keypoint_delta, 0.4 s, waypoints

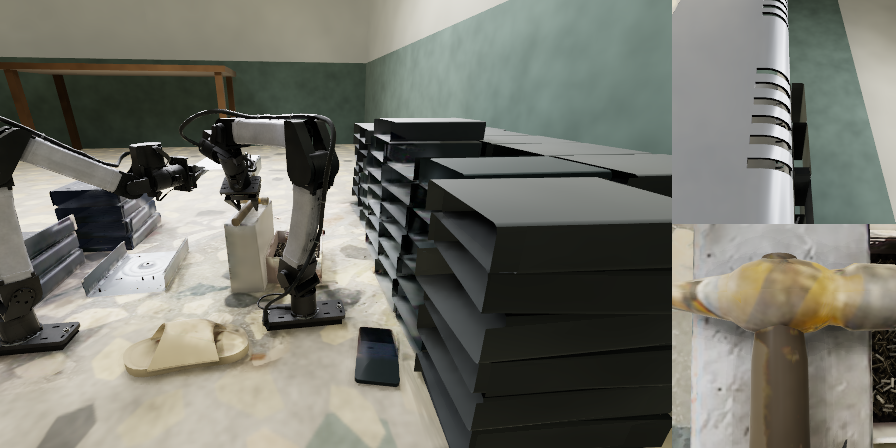R -252 289 892, 4 88 48, 100 -3 -2, 44. L -427 207 1028, 35 0 94, -1 -100 0, 3. Camera 514, 0 36 93, 100 0 0

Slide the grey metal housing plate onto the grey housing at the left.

R509442502446454534447501521 L500500500500504500500495500
